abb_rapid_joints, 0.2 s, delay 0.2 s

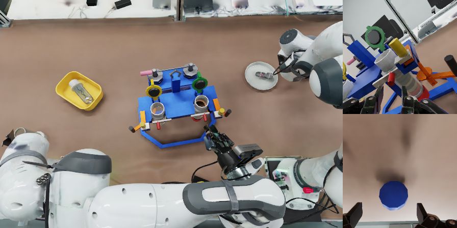R joints 46 35 -50 -126 -36 145 -56, 537 -690 75, 0 -70 -71, 100 -1 1, 84. L joints -103 47 8 -71 54 75 -88, 160 -102 264, 89 38 -25, 15 -77 -62, 30. Camera -14 30 934, 33 2 -94, 0 -100 -2
T_ROB_R: MoveAbsJ [45.7,35.4,-49.5,-126.5,-36.0,145.2,-56.0], vmax, fine, tool0;
T_ROB_R: g_MoveTo 84.4;
T_ROB_L: MoveAbsJ [-102.6,47.0,8.1,-71.1,53.8,74.7,-87.5], vmax, fine, tool0;
T_ROB_L: g_MoveTo 29.8;

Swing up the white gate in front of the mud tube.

T_ROB_R: g_MoveTo 84.8;
T_ROB_L: MoveAbsJ [-102.9,46.3,8.1,-72.1,53.9,75.0,-87.6], vmax, fine, tool0;
